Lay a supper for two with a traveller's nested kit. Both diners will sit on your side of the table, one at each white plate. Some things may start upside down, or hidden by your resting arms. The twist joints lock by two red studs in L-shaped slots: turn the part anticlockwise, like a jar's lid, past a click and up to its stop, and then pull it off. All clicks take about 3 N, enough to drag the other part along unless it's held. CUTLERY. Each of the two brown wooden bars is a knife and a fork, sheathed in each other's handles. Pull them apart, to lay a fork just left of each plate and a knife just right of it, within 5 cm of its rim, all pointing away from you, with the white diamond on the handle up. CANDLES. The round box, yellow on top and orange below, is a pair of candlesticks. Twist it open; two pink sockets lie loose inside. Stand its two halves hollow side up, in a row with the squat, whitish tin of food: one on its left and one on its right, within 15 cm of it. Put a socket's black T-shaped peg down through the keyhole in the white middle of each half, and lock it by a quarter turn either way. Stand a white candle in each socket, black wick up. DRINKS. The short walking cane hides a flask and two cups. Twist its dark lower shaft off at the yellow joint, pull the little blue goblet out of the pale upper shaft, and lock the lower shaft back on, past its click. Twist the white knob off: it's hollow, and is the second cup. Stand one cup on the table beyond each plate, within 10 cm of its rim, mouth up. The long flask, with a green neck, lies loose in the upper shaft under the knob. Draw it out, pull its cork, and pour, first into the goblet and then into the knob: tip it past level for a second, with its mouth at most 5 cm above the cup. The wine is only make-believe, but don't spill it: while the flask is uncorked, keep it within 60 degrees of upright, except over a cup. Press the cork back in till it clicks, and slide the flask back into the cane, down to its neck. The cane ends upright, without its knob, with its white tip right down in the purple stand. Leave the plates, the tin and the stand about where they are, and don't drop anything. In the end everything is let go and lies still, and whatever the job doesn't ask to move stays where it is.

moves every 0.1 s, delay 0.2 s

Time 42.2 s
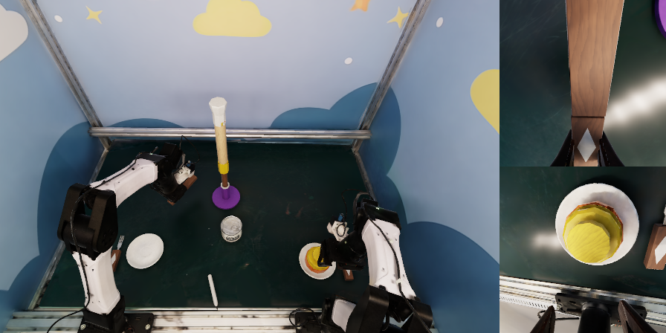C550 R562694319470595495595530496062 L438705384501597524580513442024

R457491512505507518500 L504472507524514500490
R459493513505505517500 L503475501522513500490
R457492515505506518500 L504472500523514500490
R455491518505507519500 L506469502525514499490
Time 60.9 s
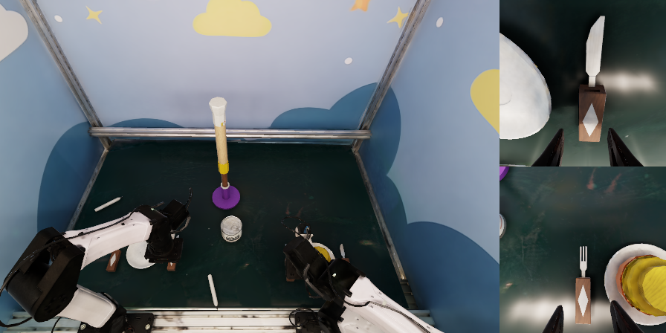C550 R542697327484581557599513509045 L441713329497600497600503500045

R504477500508476505500 L503477504503500498500
R499480498512473503500 L504478506504500498500
R495484495515470502500 L503480506504500498500
R504487498519473502500 L504483506503500498500
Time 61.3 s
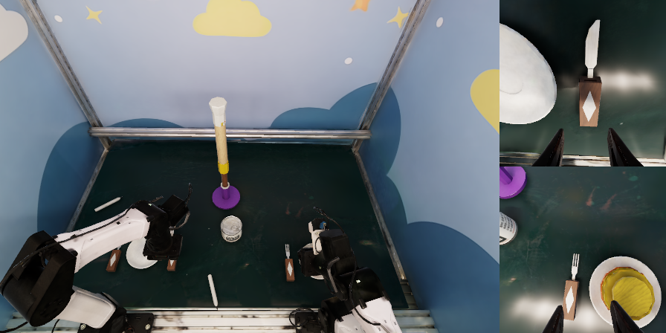C550 R548692329474577559596516523045 L441709329497600497600503500045

R506491498521473501500 L504486507504500498500
R504499497520471501500 L503489505503500498500
R499502497519471502500 L502490504503500498500
R493503497517472504500 L503490505503500498500
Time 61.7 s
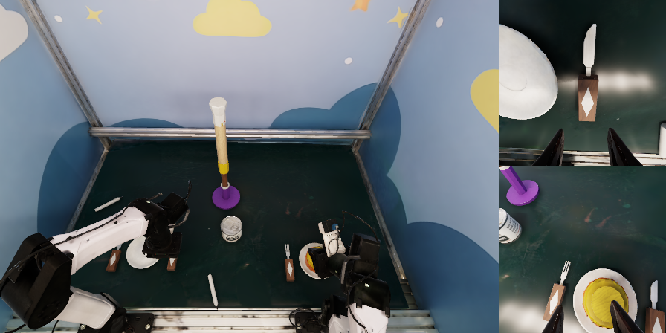C550 R559688330471566569594507533045 L442707330497600497600503500045

R490500498517476504500 L503490505504500498500
R490498499516480504500 L503492505503500498500
R491498499513485504500 L502495503
R492498499511489505500 L501498501
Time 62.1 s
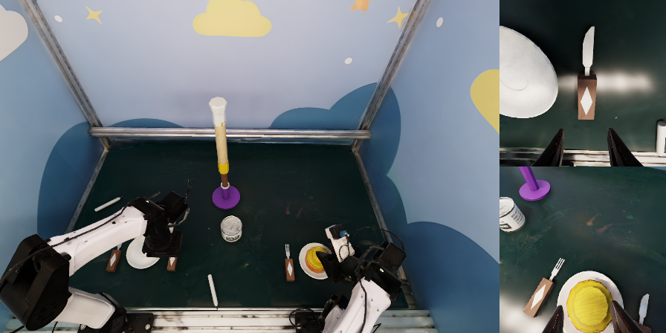C550 R562691330459560569587502550045 L442705331498600500600502500046

R493498499509492506500
R494498499508494507500
R495498499507495507500
R494497499506496507500
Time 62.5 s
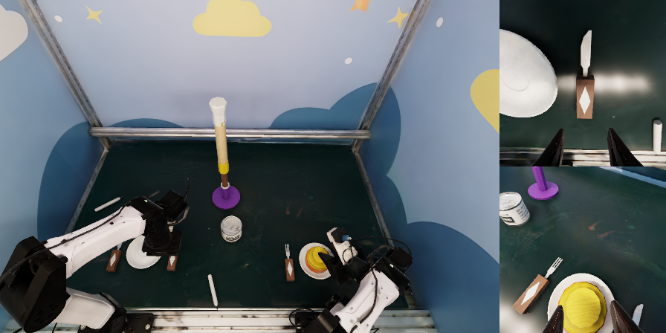C550 R564692331455556569582496557045 L442704331499600500600501500046

R491495499505497507500
R489494499504498508500
R489493499503499509500
R489493499502500510500
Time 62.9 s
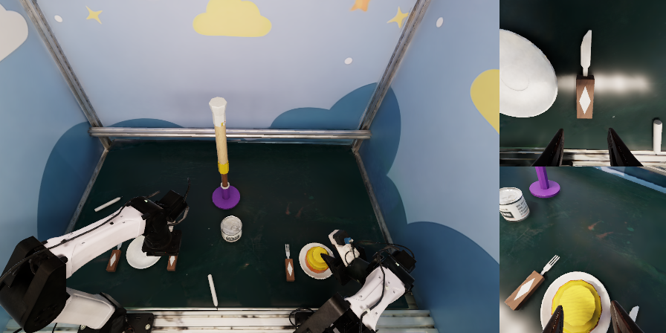C550 R565693331454555569580493559045 L442704331499600500600501500046

R489493499502500510500
R490494499501500509500
R493496499501500507500
R495498499500500505500
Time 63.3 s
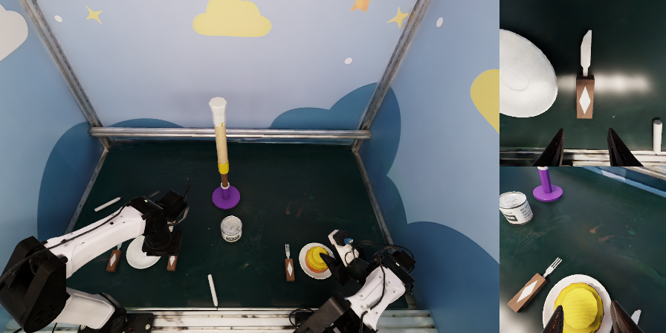C550 R564692331451552570580495560045 L442704331499600500600501500046

R497500499
hold
hold
hold
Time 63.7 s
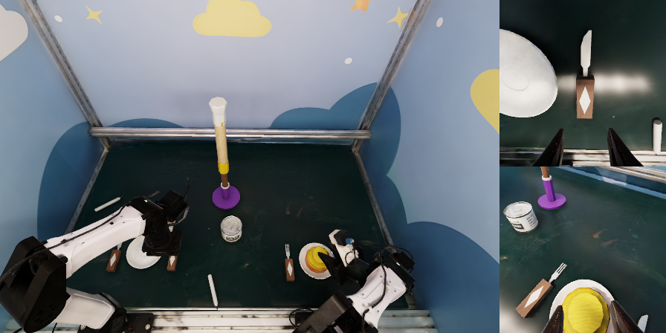C550 R563691331449549570580499560045 L442704331499600500600501500046

hold
hold
R501512503501500498530
R502521505502499497530
R503525507502499496516
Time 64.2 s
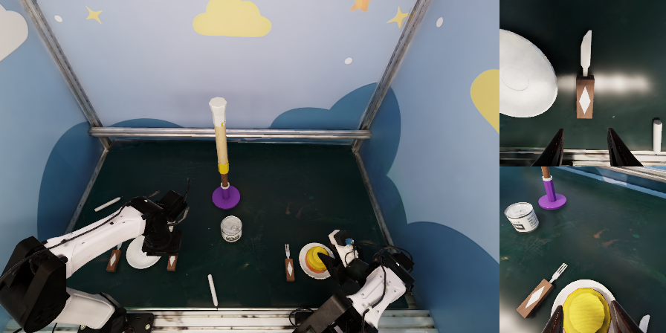C550 R562692331449549570580499560059 L442704331499600500600501500046

R506516508503499496500
R506512508503500496500
R505511507502500497500
R501512505
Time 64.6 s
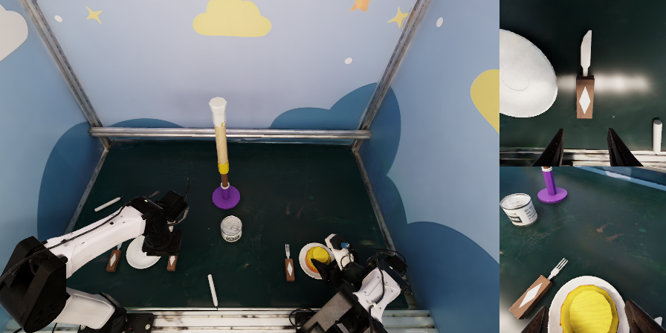C550 R562698331448549570580498560075 L442704331499600500600501500046

R501511505
R502509505
R502508505500500499500
R502508504
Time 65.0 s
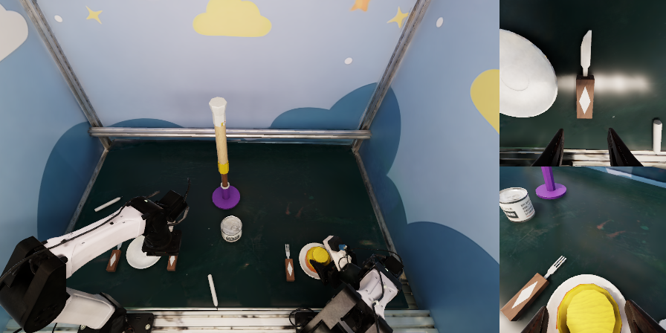C550 R561702332448549570580498561075 L442704331499600500600501500046

R502509504
R502506504
R502503504
R503501504
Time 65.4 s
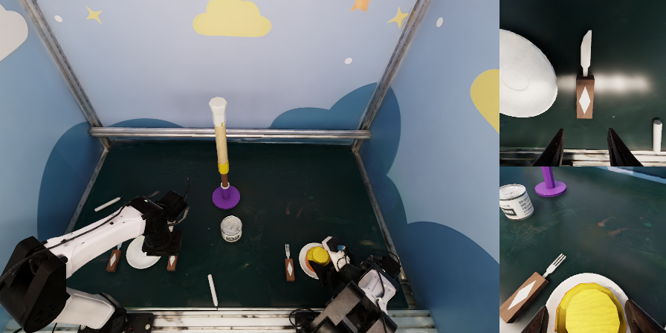C550 R561705332447549569580500561075 L442704331499600500600501500046

R503501503
R503501502
R502501502
R502501501
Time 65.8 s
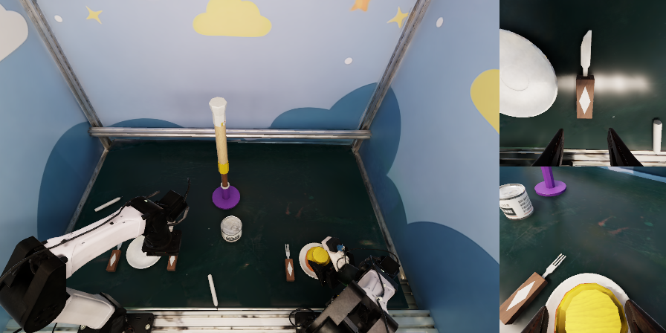C550 R561705332447549570580500560075 L442704331499600500600501500046

hold
hold
hold
R501501500499500500491
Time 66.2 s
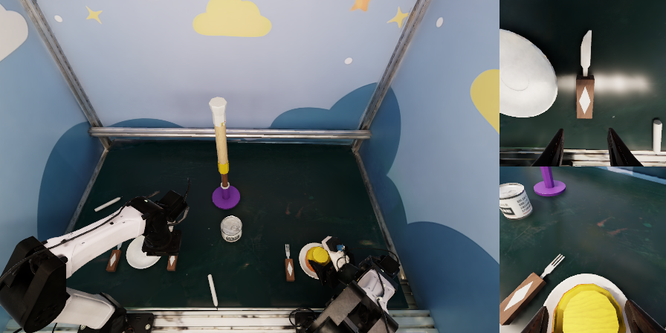C550 R561705333448549570580498561075 L442704331499600500600501500046

R501501500499500500491
R501501500499500500482
R501500500500500499482
R501500500500500499482
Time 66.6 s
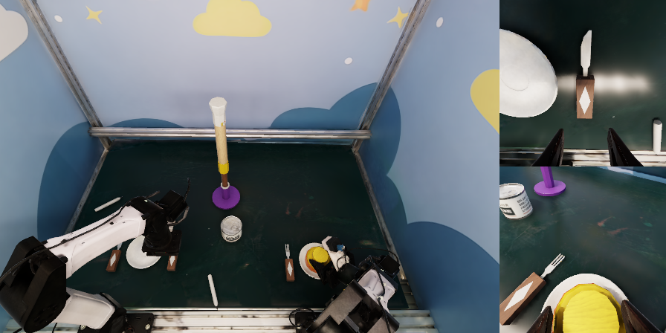C550 R561705332447549570580499561061 L442704331499600500600501500046

R501500500500500499482
R501500500500500499482
R501500500500500499491
R501500500500500499491
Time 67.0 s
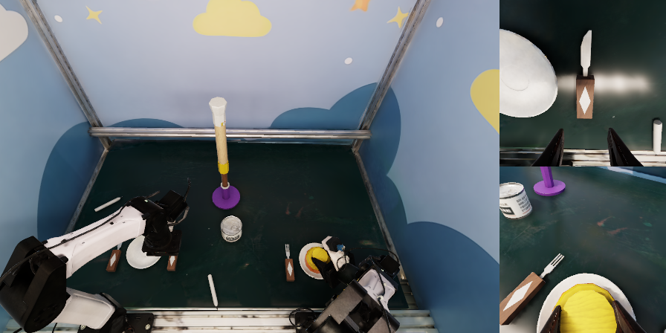C550 R561705333448549570580499561048 L442704331499600500600501500046

R501500500500500499491
hold
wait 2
R500494500 L503499501503503498540
R500489500 L507497501505506496540
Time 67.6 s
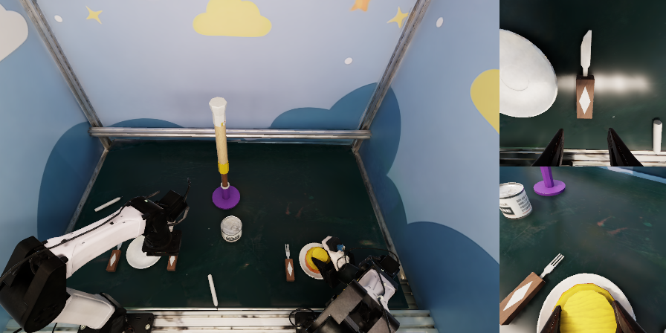C550 R561705333448549570580499561048 L442704331499600500600501500046

R498479499499500501490 L514495502509511492534
R495470499499499503490 L519493501512515489514
R489466501500497502490 L523492501515518486507
R483467502500495502490 L525493503516519486500
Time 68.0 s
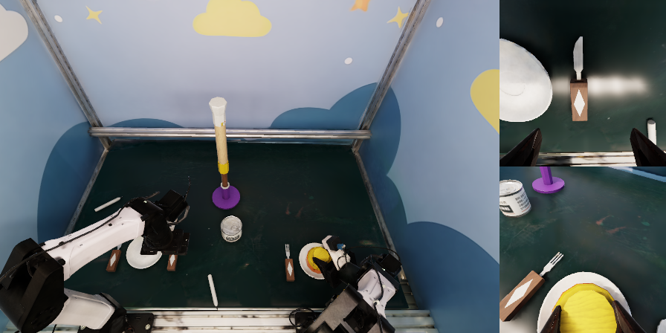C550 R562702332450552569580497561048 L445703332504600506600496495098

R479473504501494500490 L527493505516519485500
R480478508502494499490 L528493507516519485500
R475481510503493500490 L529493506517519485500
R471482513504492502490 L530493506518520485500
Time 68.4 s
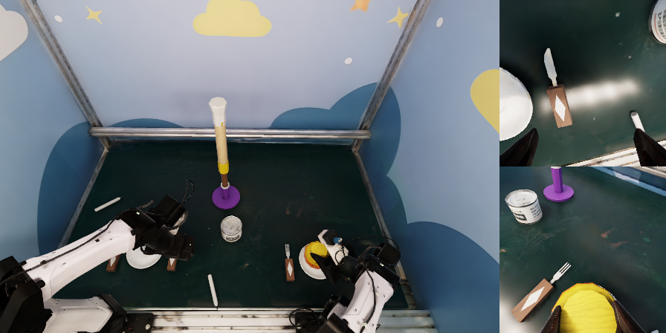C550 R557694333446553566574493567048 L451701332517597516597487480098

R468481515505492504490 L530492505519521484500
R467482516505493506490 L530492505519521484500
R467485516505495507490 L530491505520521484500
R466487516505496508490 L532490504520521484500
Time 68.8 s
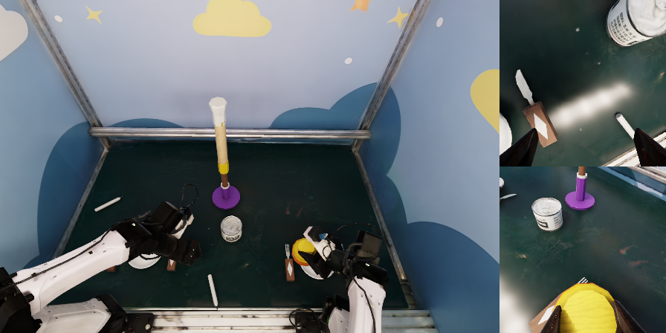C550 R544691334437553557563492577048 L458701332534590525589477460098

R466487517506498508490 L532489504521521483500
R466485518507500508490 L532488504522522482500
R465484517508501507490 L532487505522522482500
R464483516509501507490 L533485505523522482500
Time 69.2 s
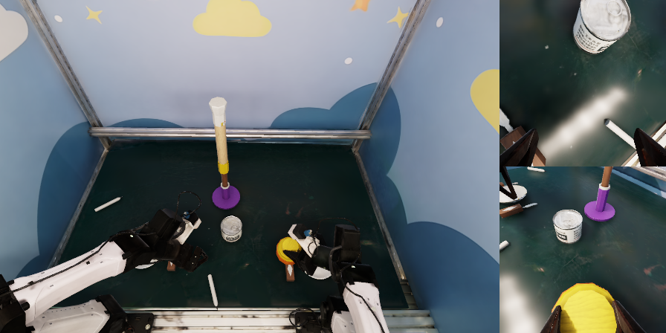C550 R532691334429551549556497583048 L465701331550582529578474443098

R462485513508500507490 L532485504523522482500
R461487510507500507490 L530488502522521483500
R469486510507501507490 L524489501519518486500
R468486508507500507490 L523491501519518487500
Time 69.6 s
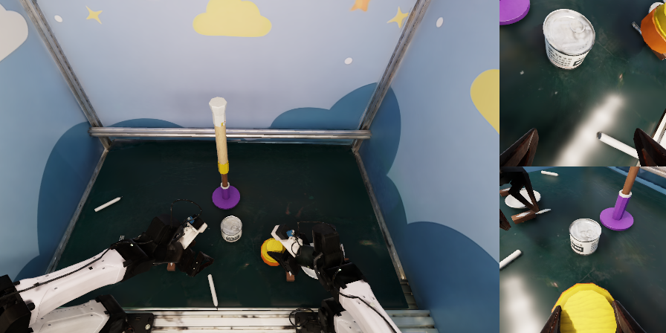C550 R520693333426551543550499587048 L471702331565570530563474427098

R465486507506499507490 L524491501520519486500
R469485506507498507490 L521492501517516488500
R471488507507499508490 L522492500519517486500
R474491509507500508490 L526488501522519483500
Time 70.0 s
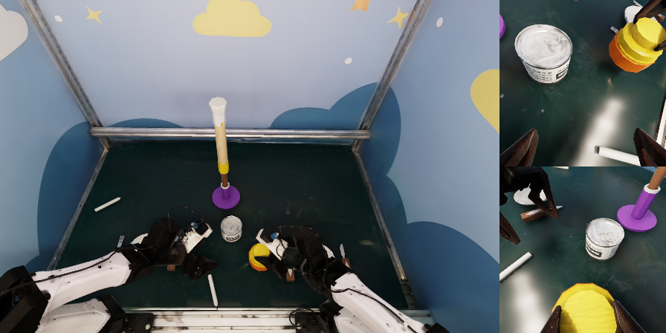C550 R512697331425555538546502589048 L475704330572563527551476418098

R476494509508500509490 L528492500524521481500
R480497508508499509490 L529492499525522481500
R486494511509500510490 L528488500525521480500
R487488512510500510490 L525483501525519480500
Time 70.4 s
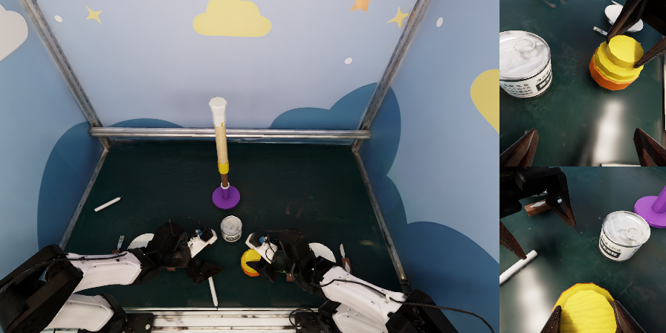C550 R506704329426558534544504590048 L480709329581555520537480409098

R489487510509500510490 L522480501523517481500
R491488507508500508490 L516479500520513484500
R493490505506500507490 L512480501517511487500
R494492503505500506490 L510483501515509489500
